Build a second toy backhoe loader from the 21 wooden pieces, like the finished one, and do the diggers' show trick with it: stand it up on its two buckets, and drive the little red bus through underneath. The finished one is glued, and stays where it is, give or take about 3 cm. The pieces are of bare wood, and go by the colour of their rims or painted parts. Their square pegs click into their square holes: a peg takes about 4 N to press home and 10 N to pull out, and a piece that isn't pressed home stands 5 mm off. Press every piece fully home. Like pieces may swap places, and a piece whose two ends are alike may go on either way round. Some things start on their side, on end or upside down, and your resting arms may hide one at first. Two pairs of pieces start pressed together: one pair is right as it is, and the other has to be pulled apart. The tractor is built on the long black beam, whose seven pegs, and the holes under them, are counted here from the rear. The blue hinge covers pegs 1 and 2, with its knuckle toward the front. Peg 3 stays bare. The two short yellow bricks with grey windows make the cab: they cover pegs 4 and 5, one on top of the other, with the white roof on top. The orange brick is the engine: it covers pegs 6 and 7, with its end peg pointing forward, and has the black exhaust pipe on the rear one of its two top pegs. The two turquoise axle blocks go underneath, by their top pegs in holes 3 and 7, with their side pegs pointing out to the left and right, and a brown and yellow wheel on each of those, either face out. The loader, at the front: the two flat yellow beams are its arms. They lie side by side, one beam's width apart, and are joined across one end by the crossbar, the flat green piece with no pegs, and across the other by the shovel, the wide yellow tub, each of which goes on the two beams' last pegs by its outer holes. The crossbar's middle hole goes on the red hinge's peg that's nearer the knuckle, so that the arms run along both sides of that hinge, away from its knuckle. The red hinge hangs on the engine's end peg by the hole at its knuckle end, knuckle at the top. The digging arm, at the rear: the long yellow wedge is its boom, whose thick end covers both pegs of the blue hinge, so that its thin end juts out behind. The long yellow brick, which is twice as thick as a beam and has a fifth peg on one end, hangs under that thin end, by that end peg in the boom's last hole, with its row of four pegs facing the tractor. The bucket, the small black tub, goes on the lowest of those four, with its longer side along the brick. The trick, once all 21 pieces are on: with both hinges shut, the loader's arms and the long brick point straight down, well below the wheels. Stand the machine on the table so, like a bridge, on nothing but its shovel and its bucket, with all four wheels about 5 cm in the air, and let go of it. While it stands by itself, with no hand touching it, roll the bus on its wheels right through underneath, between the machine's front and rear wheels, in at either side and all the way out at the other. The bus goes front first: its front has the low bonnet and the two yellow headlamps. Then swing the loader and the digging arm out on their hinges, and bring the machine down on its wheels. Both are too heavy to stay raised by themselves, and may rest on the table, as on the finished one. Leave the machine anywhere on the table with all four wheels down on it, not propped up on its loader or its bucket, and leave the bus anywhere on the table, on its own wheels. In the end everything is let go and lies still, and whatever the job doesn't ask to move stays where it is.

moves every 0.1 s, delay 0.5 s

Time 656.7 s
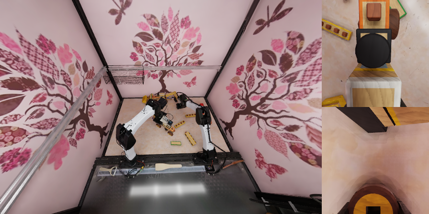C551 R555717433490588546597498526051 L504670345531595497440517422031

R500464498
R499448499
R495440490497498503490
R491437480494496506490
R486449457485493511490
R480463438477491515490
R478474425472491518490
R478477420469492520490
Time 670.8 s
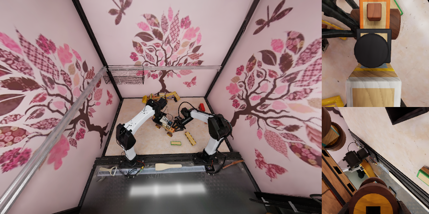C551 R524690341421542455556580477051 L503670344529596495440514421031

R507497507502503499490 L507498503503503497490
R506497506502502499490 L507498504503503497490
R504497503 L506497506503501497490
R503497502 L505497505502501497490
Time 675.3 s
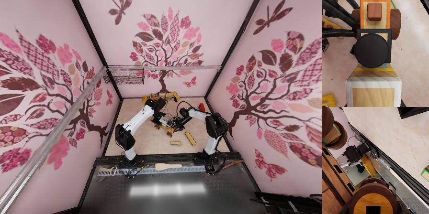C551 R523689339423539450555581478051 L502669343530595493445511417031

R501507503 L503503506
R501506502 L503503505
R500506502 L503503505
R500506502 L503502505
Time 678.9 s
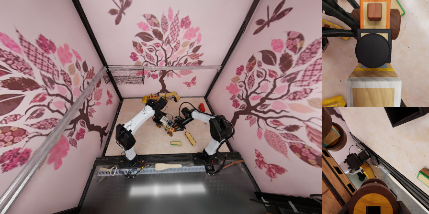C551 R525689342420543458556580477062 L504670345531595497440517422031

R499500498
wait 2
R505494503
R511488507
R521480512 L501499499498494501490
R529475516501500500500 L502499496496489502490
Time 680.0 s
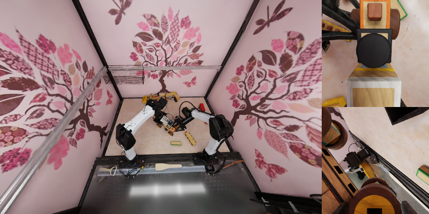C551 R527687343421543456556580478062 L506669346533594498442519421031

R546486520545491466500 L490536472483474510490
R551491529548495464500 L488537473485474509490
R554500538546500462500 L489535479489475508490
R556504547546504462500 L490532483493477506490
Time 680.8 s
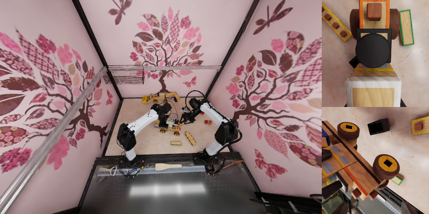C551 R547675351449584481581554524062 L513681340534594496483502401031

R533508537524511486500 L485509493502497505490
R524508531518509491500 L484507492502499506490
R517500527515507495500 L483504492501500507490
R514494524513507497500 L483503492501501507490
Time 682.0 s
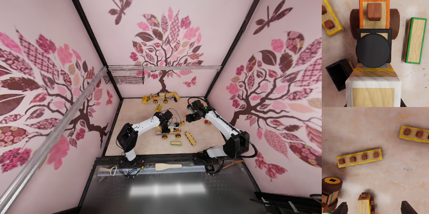C551 R564681364486595528594504534062 L516694338538593499504498400031

R513491515510507498500 L479505490500502509490
R510491514508506499500 L481505490499502508490
R508493512507505499500 L483505491499502508490
R508493512507505499500 L487505492498501506490
R507493512507505499500 L489504493497501505490
R507493512507505499500 L490504493497501505490
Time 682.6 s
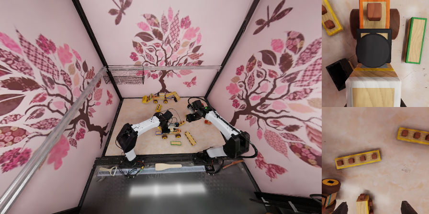C551 R565681365487595530594502534062 L516694338537593500504499400031

R507494511506505499500 L491504493497501505490
R507494511506505499500 L491504493497501505490
R507494511506505499500 L491504493497501505490
R507494511506505499500 L491504493497501504490
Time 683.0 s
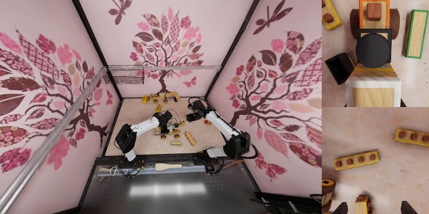C551 R566680366488594531594502533062 L514694337534594501503500400031

R507494511506505499500 L491504493497501504490
R506494510506505500500 L491504493497501504490
R504495507505504500500 L491504493497501504490
R502497504503502500500 L492504494497501504490
R501499502 L492504494497501504490
L493504494497500504490
L493504494497500503490
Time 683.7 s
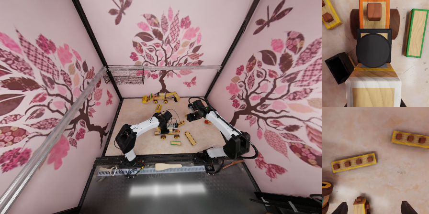C551 R567680367489594533595500531062 L514694337534594501503500400031

L494504494497500503490
L494504494497500503490
L494504494497500503490
L494504494497500503490
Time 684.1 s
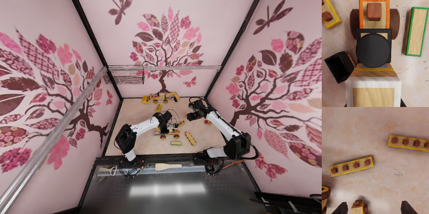C551 R568679368490593536595499530062 L513694337533594501503500400031

L494503494497500503490
L494504494497500503490
L494504494497500503490
L494503494497500503490
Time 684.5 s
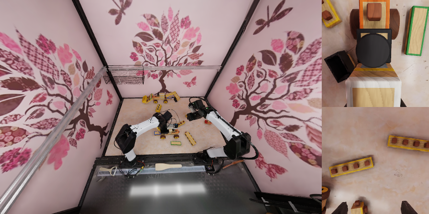C551 R568679369490593537596499529062 L513694337533594501503500400031

L494504494497500503490
L494504494497500503490
L494504494497500503490
L494503494497500503490
L494503494497500503490
L494503494497500502490
L495503494497501502490
L495503494497501502490
L496503494497500502490
L496503494497500502490
L496503494497500502490
L496503494497500502490
L496503495497500502490
L496503494497500502490
L496503495497500502490
L497503495497500501490
L498503495497500501490
L498503495497500501490
R499503493497499500517 L498503495497500501534
R497508486495498499517 L498503495497501501534
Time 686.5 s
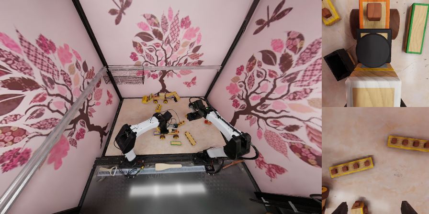C551 R568679369490592537596499529062 L512694337531595501503501400031

R496516472489496497510 L498503495497501501529
R495523460484494496500 L498503496
R496530446479492494500 L496496498
R497536436475491492500 L494489499498499501500
R501537433474491491500 L491478499
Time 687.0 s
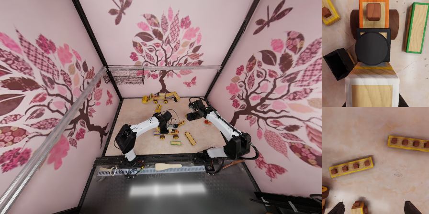C551 R568679368490593536596499529078 L512694336531595501502500400063

R503536435475492491500 L491468501
R503532450481494493500 L491462501
R501529463486496495500 L490462501
R499523477491498497500 L490470501
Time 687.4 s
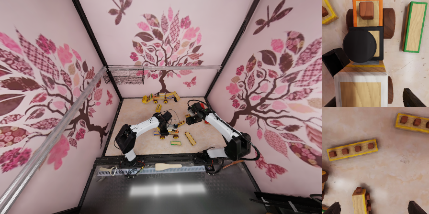C551 R567686358493597523594499534079 L511694336531595500502499400064

R497519486495499498500 L491477500
R496512492497499499500 L493487500
R497507495497499500500 L495493501
R498504495497499500500 L497496503
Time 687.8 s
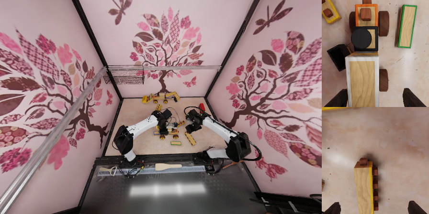C551 R568700340501600502591498541079 L510684335531595500502499400064

R499503494496499499500 L499496504
R499503493496499499500 L500496504
R500503493496499499500 L501497503
R500503493496499499500 L501497504
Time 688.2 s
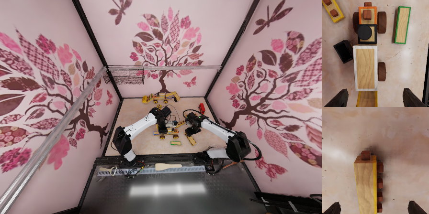C551 R567704338502600500591498542079 L508679334530596498502498400064

R500503492495499499500 L501497504
R500503492495499499500 L501496504
R500503492495499499500 L502497504
R500503492495499499500 L502497504
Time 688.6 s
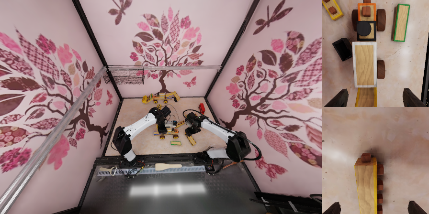C551 R567704339501600501591499542079 L507679334529596498502497400064

R500503492495499499500 L502496504
R500503492495499499500 L502497504
R500502493496499499500 L502497504
R499501495 L502497504
R499500497 L502497504
L502497504
L502497504
L502497504
L501497503
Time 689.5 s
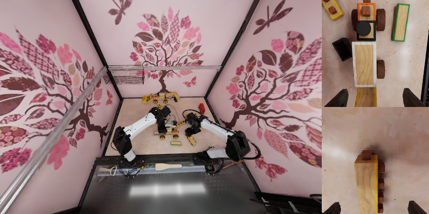C551 R568704337502600498591499542079 L507679334529596498502497400064

L501499503
hold
hold
hold
R499505502
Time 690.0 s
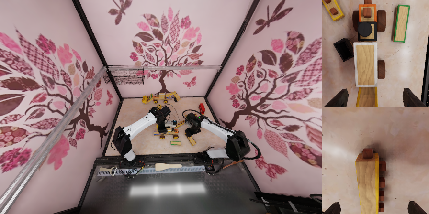C551 R567704337502600497591499542079 L507678335530595498503497400064

R497510503
R495520504
R494529505
R495531506
R495530508
R496522509503501502500
R496516508504501502500
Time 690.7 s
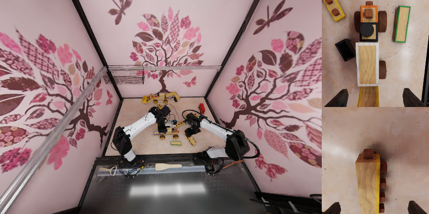C551 R567707337503600496590499543079 L507678335530595498502498400064

R497511507503501502500
R498510505503501501500
R499508503
R500506502
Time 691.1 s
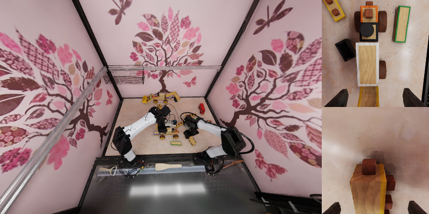C551 R566716337504600494590499543079 L507678335530595498502498400064

R500503502
R500503501
R501503501
R501503501
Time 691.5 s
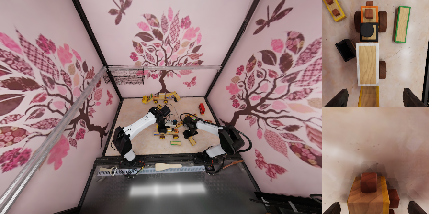C551 R566719338503600495591499542079 L507678335531595499502498400064

R501503500
R501503500
R501503500
R501503500
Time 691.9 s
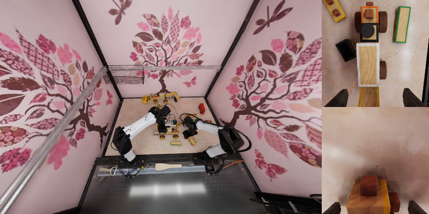C551 R565719338502600496591499542079 L508678335531595499502498400064

R501503500
R501502500
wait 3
R501500501500500500460
R501500501500500500460
R501500501500500500460
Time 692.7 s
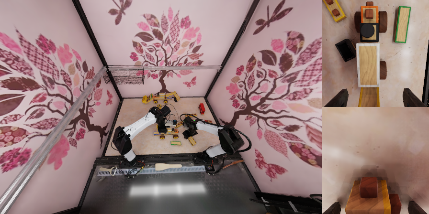C551 R565719338502600496591499542079 L508678335531595499502498400064

R501500500500500500460
R501500501500500500460
R501500500500500500460
hold
